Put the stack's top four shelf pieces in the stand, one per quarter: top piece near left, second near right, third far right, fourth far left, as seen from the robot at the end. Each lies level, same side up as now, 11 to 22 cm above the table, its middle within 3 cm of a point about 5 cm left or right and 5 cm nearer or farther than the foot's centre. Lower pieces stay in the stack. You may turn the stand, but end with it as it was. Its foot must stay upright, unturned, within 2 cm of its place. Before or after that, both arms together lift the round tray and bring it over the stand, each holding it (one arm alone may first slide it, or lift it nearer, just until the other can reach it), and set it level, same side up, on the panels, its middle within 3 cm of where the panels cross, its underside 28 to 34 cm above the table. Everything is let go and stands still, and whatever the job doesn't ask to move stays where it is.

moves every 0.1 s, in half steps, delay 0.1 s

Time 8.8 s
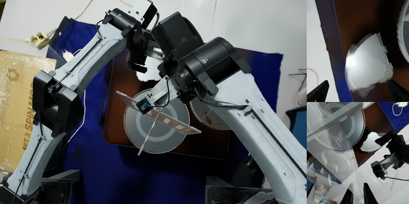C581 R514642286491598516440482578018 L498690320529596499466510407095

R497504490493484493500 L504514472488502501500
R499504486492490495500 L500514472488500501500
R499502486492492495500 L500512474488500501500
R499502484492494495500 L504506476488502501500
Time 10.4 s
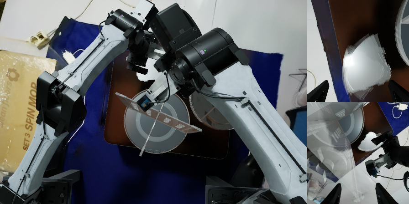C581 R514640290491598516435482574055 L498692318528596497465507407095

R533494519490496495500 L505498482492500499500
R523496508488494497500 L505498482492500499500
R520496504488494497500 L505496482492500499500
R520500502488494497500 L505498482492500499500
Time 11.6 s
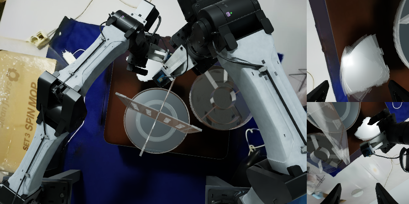C581 R522636301493598518435482574055 L499692317527596496465506407095

R501508482488496501500 L501504490494500500500
R501506482488496501500 L497510490494500500500
R501506482488498501500 L497512492
R501506482488498501500 L497512492
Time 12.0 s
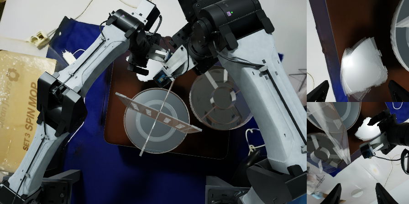C581 R523636301493598517434482573055 L500691317528596495465506407094

R501506484490498501500 L494512494
R501506484490498501500 L494512494
R499506484490498501500 L494512494
R501506484490498501500 L494512494
R501506484490498501500 L496512494
R501506484490498501500 L496512494
R501506484490498501500 L494512494
R501506484490498501500 L494512494
R501506486490498499500 L494512494
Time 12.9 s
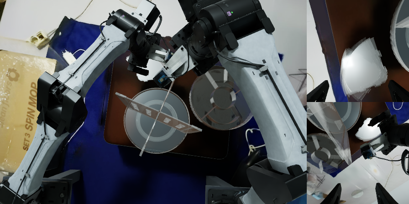C581 R523636301492598516434483573055 L500691317529596495465506407094

R501506488492498499500 L494512494
R498504494 L494512494
R498502496 L494512494
L494512494
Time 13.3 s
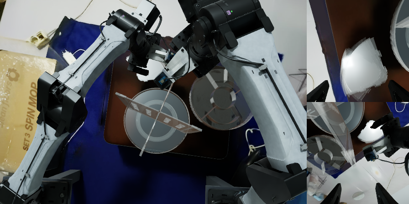C581 R523637299492599513434485574055 L500691317529596495465506407094

L494512494
L494512494
L496510496
L496508496
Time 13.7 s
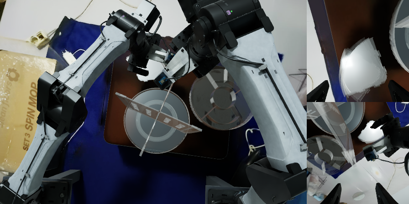C581 R523637299492599513434486574055 L499691316529596495465505407094

L496508496
L496508496
L496506498
L498506498
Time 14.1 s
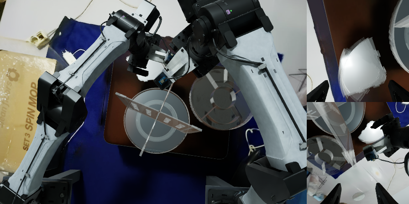C581 R523637299492599512434486573055 L499692316528596494465505407094

L498506498
L502516494
L507528491
L511540487
L517540487498498500500
L519534491
L516532497
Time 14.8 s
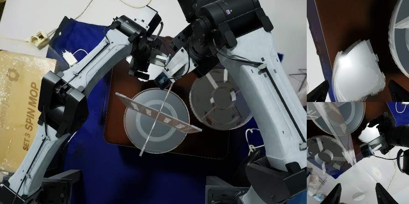C581 R523637299492599512434486573055 L501696314528596493465503407094

L508538495
L504540494
L500538494
L502536494
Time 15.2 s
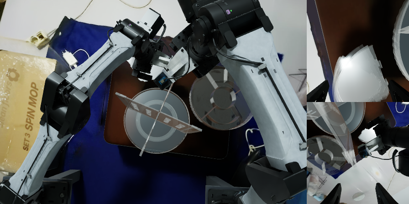C581 R523637299492599512434486573055 L502698314529596494465505406094

L503536492
L503538492
L501534492
L498528494
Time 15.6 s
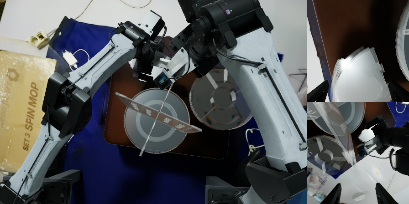C581 R523637299492599512434486573055 L503701314529596494465505406094

L496522494
L496520494
L496520494
L496518496
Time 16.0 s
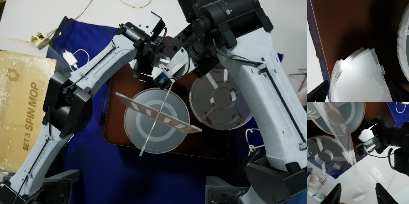C581 R523637299492599512434486573055 L503702314529596494465505406094

L496518496
L496518496
L496518496
L496518496
L496518496
L496518496
L496516496
L498512496
L498508498
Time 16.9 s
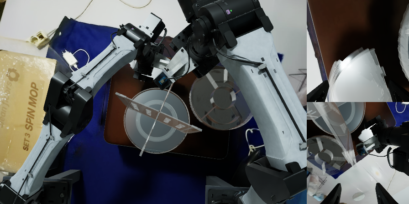C581 R523637299492599512434486573055 L503703313528596493465504406094

hold
hold
hold
R506496498498508506495 L500502498500500502481
R512492495495518512495 L500502498500500502481
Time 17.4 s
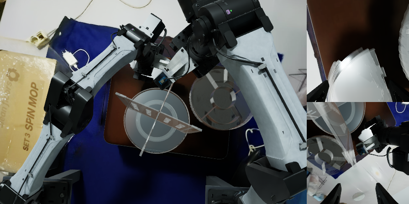C581 R523637299492599512434486573054 L503704313528596493466504406090

R521486492492530519500 L500502498500500502490
R527480486490540523500 L500502498500500502492
R526476482488542525500 L496472498500500502492
R520466480492540525500 L494442498500500502492
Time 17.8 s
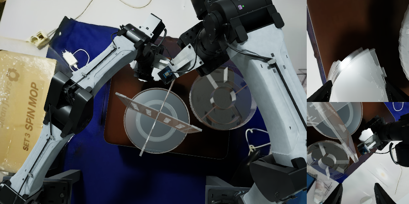C581 R526638299487599508444486582051 L503704313528596493466504406083

R514464479494536524500 L490418497
R516466477492536523500 L484392499
R516468479492538525500 L481370507
R516470479492536523500 L481358513508502495490
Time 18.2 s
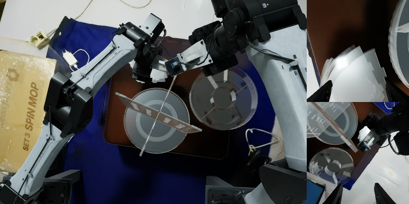C581 R529635298478597507461485591051 L501701310525596489466498406083

R516470479494536524500 L464358519507502491490
R513468483494536524500 L442370523505502486490
R511468485496534524500 L432390523503502486490
R511468487496532522500 L418404520499504488490
